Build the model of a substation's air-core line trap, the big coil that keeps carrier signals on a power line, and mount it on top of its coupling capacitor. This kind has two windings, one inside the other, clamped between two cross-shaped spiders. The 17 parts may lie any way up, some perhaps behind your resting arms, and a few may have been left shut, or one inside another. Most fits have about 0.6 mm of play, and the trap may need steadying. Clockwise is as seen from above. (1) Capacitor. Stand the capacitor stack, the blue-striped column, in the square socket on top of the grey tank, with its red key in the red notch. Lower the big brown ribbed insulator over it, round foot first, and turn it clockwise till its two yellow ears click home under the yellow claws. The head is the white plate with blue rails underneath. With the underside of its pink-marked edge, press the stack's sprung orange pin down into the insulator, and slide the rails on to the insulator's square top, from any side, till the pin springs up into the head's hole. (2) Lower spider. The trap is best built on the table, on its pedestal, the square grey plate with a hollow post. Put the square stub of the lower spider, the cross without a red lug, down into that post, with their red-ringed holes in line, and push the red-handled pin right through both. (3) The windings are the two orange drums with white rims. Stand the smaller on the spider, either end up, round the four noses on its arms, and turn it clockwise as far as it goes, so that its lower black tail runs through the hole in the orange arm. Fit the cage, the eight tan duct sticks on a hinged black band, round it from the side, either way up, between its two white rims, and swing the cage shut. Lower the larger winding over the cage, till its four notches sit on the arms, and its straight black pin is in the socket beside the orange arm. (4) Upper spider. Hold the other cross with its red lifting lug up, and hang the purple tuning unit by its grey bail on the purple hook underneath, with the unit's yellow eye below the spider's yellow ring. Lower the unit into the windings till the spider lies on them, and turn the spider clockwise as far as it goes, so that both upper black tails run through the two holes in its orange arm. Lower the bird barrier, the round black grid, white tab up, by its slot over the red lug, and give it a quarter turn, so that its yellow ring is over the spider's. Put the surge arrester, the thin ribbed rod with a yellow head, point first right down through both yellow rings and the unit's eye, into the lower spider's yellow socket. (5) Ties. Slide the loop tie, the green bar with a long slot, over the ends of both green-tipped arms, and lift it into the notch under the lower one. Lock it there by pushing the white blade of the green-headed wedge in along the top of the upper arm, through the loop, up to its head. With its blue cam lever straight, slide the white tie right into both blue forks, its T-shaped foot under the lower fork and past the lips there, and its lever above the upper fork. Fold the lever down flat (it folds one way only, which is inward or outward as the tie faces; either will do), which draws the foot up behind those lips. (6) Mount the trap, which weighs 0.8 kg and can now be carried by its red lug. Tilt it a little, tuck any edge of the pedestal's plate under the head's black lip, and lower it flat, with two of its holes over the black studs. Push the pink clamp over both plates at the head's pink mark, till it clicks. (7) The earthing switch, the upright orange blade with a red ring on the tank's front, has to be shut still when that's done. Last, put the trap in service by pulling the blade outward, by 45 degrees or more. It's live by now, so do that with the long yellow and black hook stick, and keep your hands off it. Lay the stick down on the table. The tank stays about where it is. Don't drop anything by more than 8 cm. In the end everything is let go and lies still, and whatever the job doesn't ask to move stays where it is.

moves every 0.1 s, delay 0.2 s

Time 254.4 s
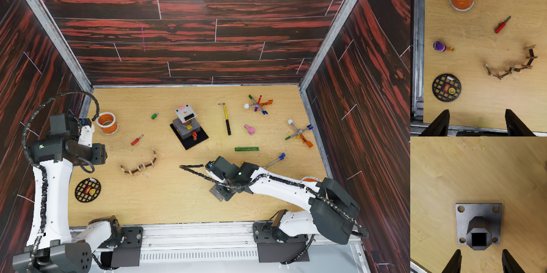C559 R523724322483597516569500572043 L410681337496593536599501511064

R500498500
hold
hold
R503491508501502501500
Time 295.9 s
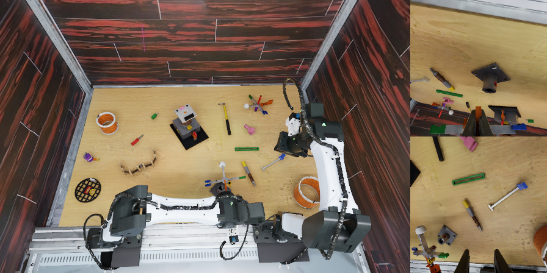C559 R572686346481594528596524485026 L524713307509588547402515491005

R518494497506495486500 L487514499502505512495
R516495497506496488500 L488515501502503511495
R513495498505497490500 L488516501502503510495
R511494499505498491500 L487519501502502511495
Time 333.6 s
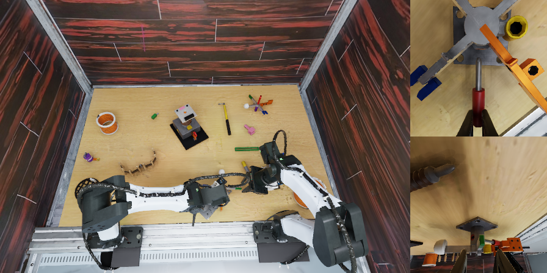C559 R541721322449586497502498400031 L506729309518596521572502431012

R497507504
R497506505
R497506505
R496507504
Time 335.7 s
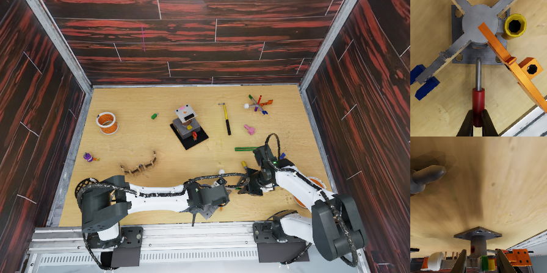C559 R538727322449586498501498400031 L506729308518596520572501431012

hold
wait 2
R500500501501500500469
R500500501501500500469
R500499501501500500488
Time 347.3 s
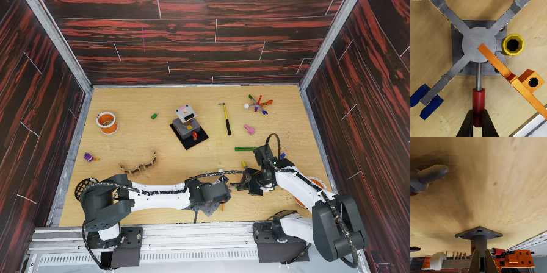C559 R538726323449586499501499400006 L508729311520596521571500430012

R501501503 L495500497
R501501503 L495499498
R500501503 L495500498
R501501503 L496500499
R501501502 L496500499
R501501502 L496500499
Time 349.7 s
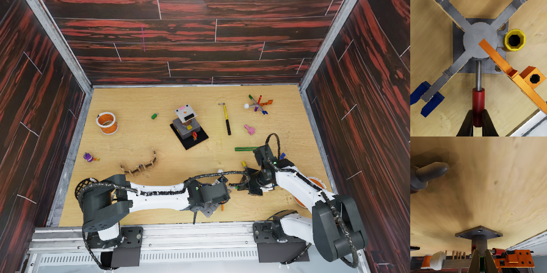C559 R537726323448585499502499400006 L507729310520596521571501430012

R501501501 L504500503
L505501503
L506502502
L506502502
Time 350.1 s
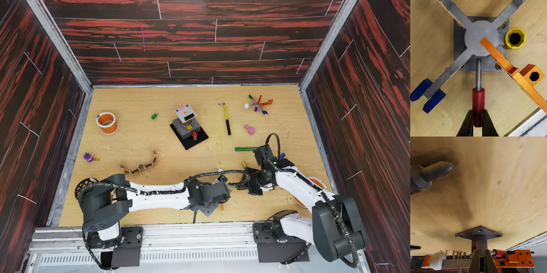C559 R537726323448585499501500400006 L507728311519596521572501430012

L507502501
L507502501
L507502501
L507502501
L506503501
L506503501
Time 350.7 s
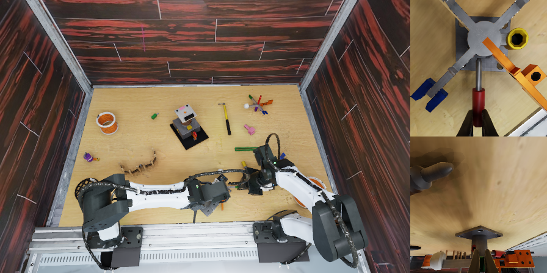C559 R538726323448586499501500400006 L507728311518596521572501431012

L505503500
L505503500
L505503500
L505503500
L505503500
L505503500
L505503500
L505502500
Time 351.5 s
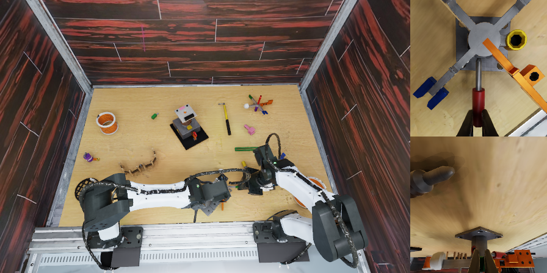C559 R538726323449586500501500400006 L507728311518596520572501431012

L504500500
L504500500
L504499500
L504499500
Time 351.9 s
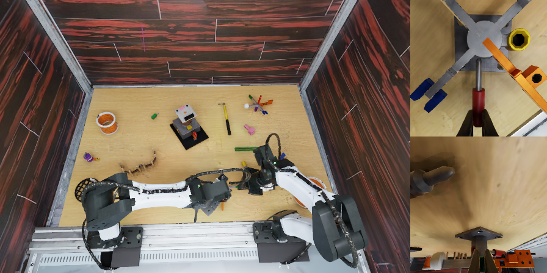C559 R538726323449586500501500400006 L507729311517596520572501431012

L508499498501502496490
L511499497501504494490
L514495498502503493490
L517491499502503491490
L513495496501503494490
L512497495501503494490
L512498494501503494490
L513494497501503493490
L514491499502502493490
L513493498502503493490
L512494497502503494490
L512494497502503494490
L512494497502503494490
L512494497502503494490
L512494497502503494490
L512494498502502494490
L512494499501502494490
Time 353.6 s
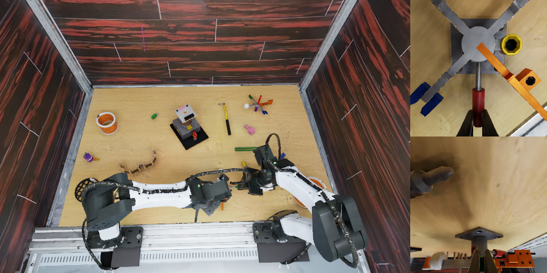C559 R538726323449586500501500400006 L508729311520596519571500430012

L511494499501502494490
L511494499501502494490
L511493502502500494490
L510492505503499495490
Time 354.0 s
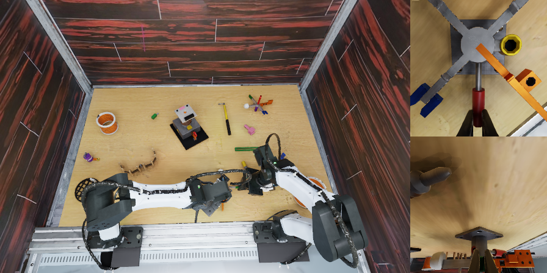C559 R538726323449586499501499400006 L509729311520596520571500430012

L506495507503498496490
L502498509502497498490
L506494507503498496490
L511490505503499494490
L508493506503499495490
L505495507502498496490
R501501502 L501497508502498498490
R502501502 L500498508502498498490
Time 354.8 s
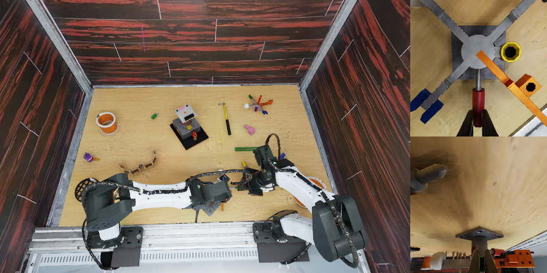C559 R538726322449586498501499400006 L509729311521596521571500430012

R501501502 L502496505502499498490
R501501502 L505494503502499497490
R501501502 L504494503502499497490
R501501502 L503494504502499497490
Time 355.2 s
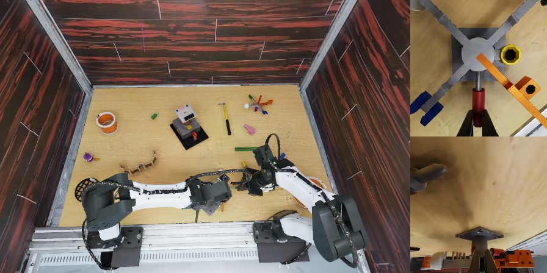C559 R538726322448586498501499400006 L509729312521595521571499430012

R501501502 L503494504502499497490
R501501502 L503494504502499497490
R501501502 L503494504502499497490
R501501502 L503494504502499497490
R501501502 L503494504
R501501502 L503494503
R502501501 L502494502
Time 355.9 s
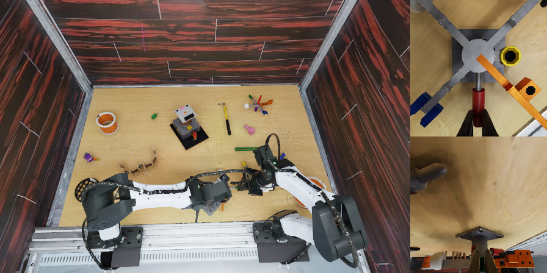C559 R538726323448586499501499400006 L510729312522595522572500430012

L502495502
L502495502
L502494502
L502494502
L502494502
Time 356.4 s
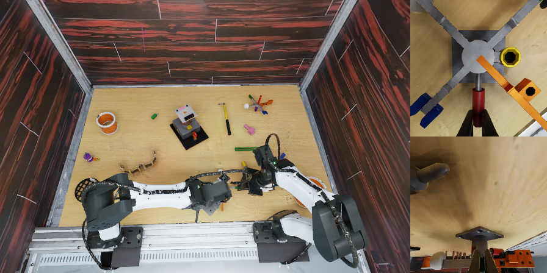C559 R537726323448586499501499400006 L510729312522595522572500430012

L502494501
L502494501
L502494501
L502494502
L502494502
L502495501
L502494501
L502494501
L502494501
L502494501
L502494501
L503495504500499499490
L504495506
L506496507
L507497507499500500490
L509497508
R501501497 L510498508499500501490
R501501497 L511499508
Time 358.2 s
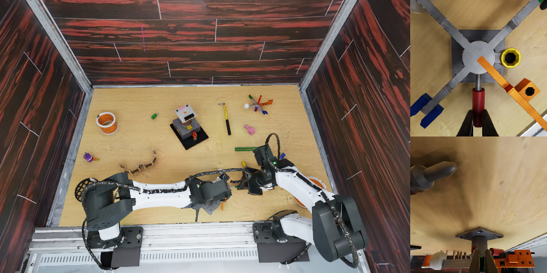C559 R537726324448585500501501400006 L510729313522595522572500431012

R501501497 L513501508499500501490
R501501497 L513502508
R501501497 L512502508499500501490
R501501497 L512501508500500500490
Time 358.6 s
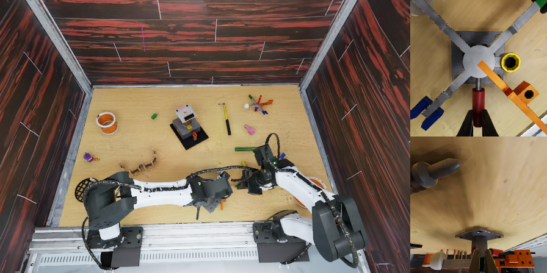C559 R537726324448585501501502400006 L510728314521595521572500431012

R501501497 L513500508
R501501497 L513500507501500499490
R501501497 L514499508501500498490
R501500497 L515498509502500497490
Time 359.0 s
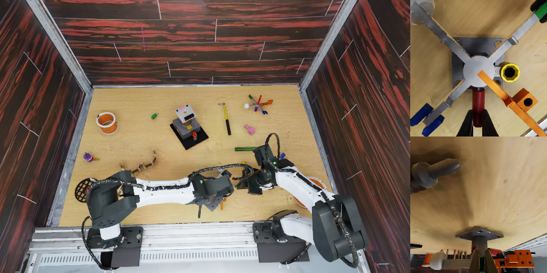C559 R537726324448585501501502400006 L511728315520596521572500431012

R501500498 L516497510502500497490
R501500498 L516497510502500497490
R501500498 L516497509502499497490
R501500498 L515497509502499497490
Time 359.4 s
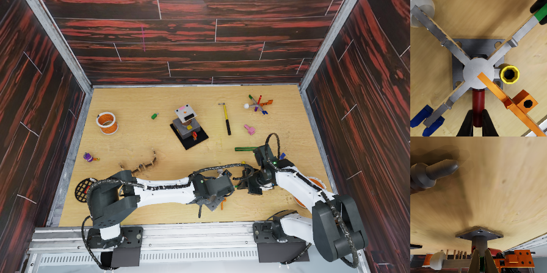C559 R537726324448585500501501400006 L511728315520596521572500430012

L515498509502499497490
L515497509502499497490
R501500498 L515497509502499497490
L514497509502499497490
L514497509502499497490
L502504501498500502490
L492510494495500506490
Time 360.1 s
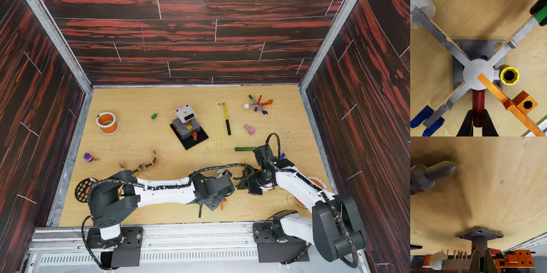C559 R537726324448585500501501400006 L512728315521596521572500430012

L483515489493501510490
L482515490494501510490
R499500503 L482515492495500510514
R499500504 L482515493496500510514
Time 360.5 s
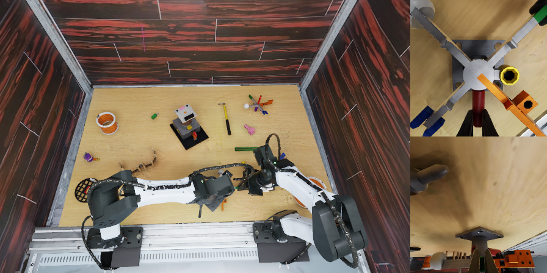C559 R538726322448586499501499400006 L512728314521596519571498430012

R499499504 L482515493496500511511
R498499504 L479516492495500512500
R498499504 L477516492495500513500
R498499504 L476517492495500513500
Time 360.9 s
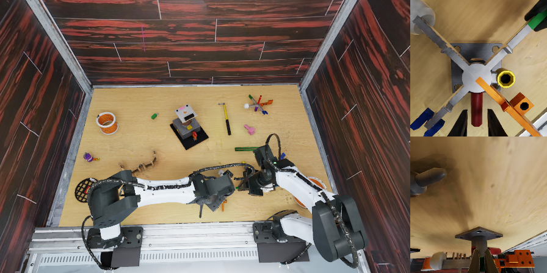C559 R538727322449586498501498400006 L513728315523595519571497430024

R498499504 L471517485495500513500
R498499504 L467517480495501513500
R498499504 L465517480495500513500
R498499504 L462521479495500514500
R498499504 L461523480495499515500
R499499503 L460524480495499515500
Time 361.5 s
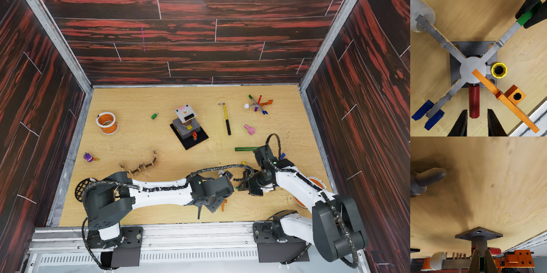C559 R538727322449586498501498400006 L513726313526595519570496429024

R499500503 L463523483495498515500
R499500502 L466522486495498515500
R499500502 L469523489495498515500
R499500503 L469524489495498515475
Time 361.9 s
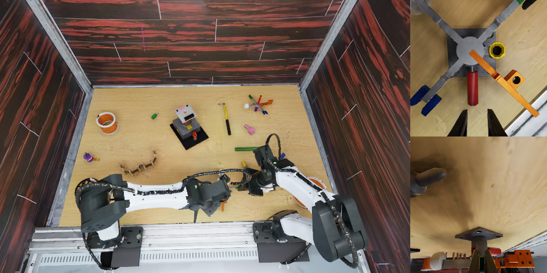C559 R538727322449586498501498400006 L510726310526595519570495428024

R499500503 L468524489495498516475
R499500502 L468524489495499516492
R499500502 L468524489495499516500
R499500502 L468524489495499516500
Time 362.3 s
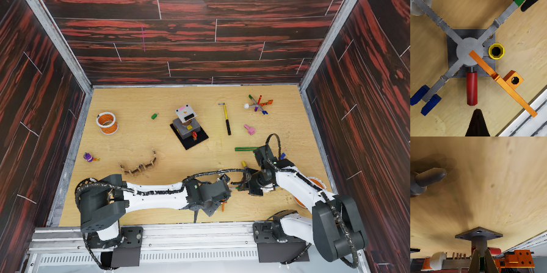C559 R538727322449586498501498400006 L510726310526595519570495429000

R499500502 L468524490495499516500
R499500503 L468524489495499516500
R499500502 L468524489495499516500
R499500502 L470524492495499515500
R499500502 L472524494496498515500
R499500502 L475524495496498514500
R499500502 L476524496497498513500
R499500502 L476525496496498514500
R499500502 L475525495496499514500
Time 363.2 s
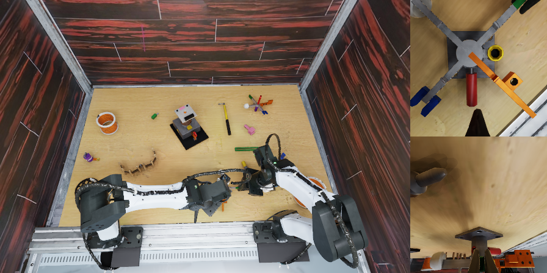C559 R538727322449586498501499400006 L511726310527594520570495429000

L473526493495499515500
L472526493495499515500
L472526493495498516500
L471527493495498516500
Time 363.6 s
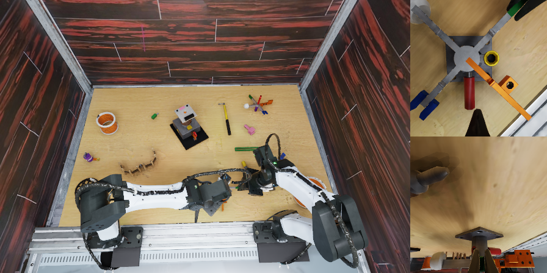C559 R538727323449586499501499400006 L512725311529594521570494429000

L471527493495499516500
L471527493495499516500
L471527493495499516500
L471526493495499516500
L471526493495498516500
L472526493495499516500
L472526493495499516500
L472526493495499516500
L472524493495499515500
L472524493495499515500
L472524493495499515500
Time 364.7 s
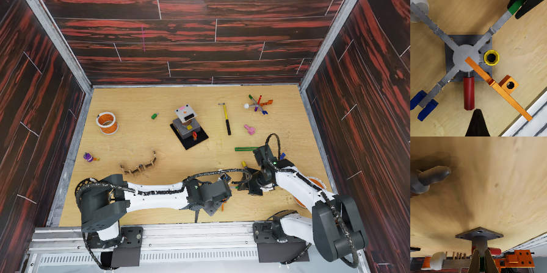C559 R538727323449586499501500400006 L512726311528594520570494429000

L472524493495499515500
L472524493495499515500
L472524493495499515500
L474521493496499514500
L478515494497499511500
L482511495497499509500
L485509496498499507500
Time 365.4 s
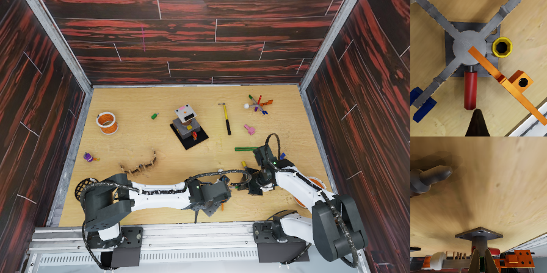C559 R538727323449586499501500400006 L509729310522596519570497429000

L487507496498499506500
L488506497498499505500
L488506497498499505500
L488506497498499505500
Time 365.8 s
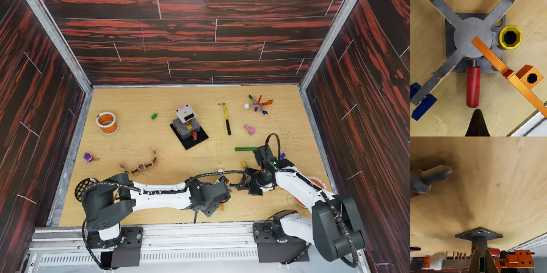C559 R538727323449586499501500400006 L508730310520596518571499429000

L490504499500499505500
L492503500501499504500
L494501503502499503500
L496500503502499502500
L499500504
L501499505501499501500
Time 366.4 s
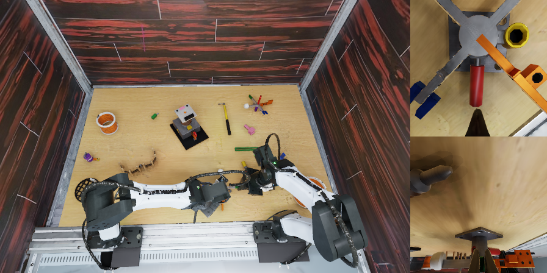C559 R538727323449586499501500400006 L507730310519596519571500430000

L503499507
L505497507501499499500
L508495507
L511494506502501498500
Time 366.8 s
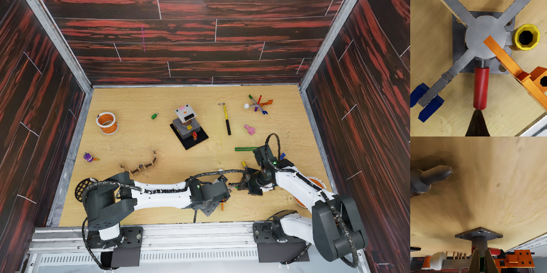C559 R538727323449586499501500400006 L507731311518597519572501430000

L513494507502501497500
L512494506502501497500
L509495505
L508495504
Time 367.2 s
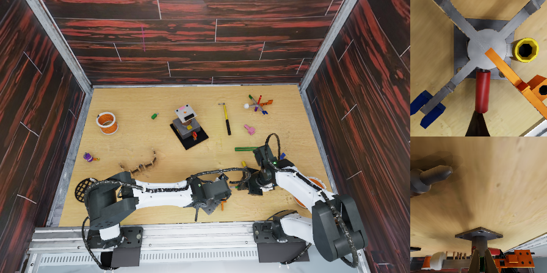C559 R538727323449586499501500400006 L508731312518596520572500431000

L508495503
L507495503
L507495503
L507495503
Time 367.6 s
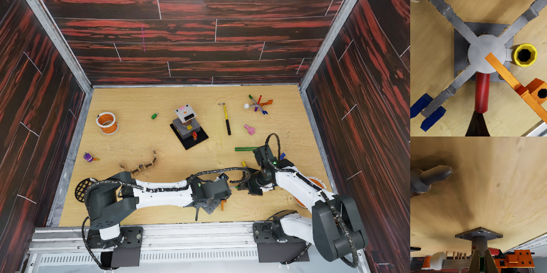C559 R538727323449586499501500400006 L508731313519596520572500431000

L507495503
L507495503
L506496503
L505496502
L504496502
L504496502
